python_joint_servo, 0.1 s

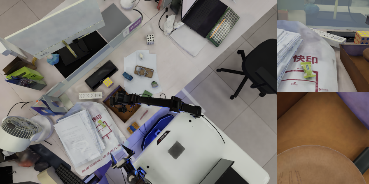R joints 34 135 117 -43 -4 -12, 463 33 65, 32 34 -89, 73 -68 0, 80. L joints -3 1 1 -2 7 -3, 241 264 171, 98 -18 -5, -18 -98 6, 88. Camera 307 0 1279, 9 -10 -99, -73 -69 0
right.servo_j([0.596, 2.351, 2.040, -0.757, -0.071, -0.204])
right.gripper.move(0.080)
left.servo_j([-0.048, 0.020, 0.024, -0.027, 0.126, -0.054])
left.gripper.move(0.088)

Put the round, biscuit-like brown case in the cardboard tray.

right.servo_j([0.598, 2.437, 2.152, -0.775, -0.073, -0.194])
right.gripper.move(0.069)
